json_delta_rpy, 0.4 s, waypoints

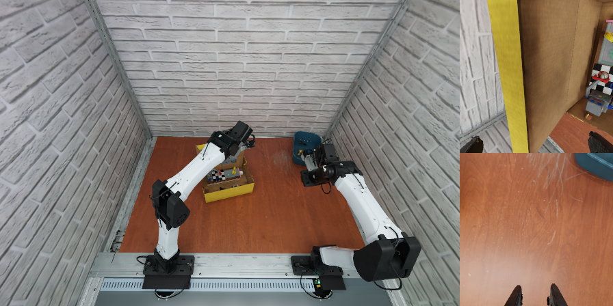R 299 -273 204, 41 6 -91, 17 -98 2, 25. L 416 83 277, 68 17 -71, -69 -17 -71, 83. Camera -124 64 901, 63 -1 -78, 0 -100 1

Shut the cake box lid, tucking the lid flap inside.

{"right": {"position": {"x": 1.0, "y": 1.8, "z": 1.2}, "rotation": {"roll": 0.8, "pitch": 0.0, "yaw": 0.7}}, "left": {"position": {"x": 0.2, "y": 0.3, "z": 0.2}, "rotation": {"roll": -0.1, "pitch": -0.1, "yaw": 0.2}}}
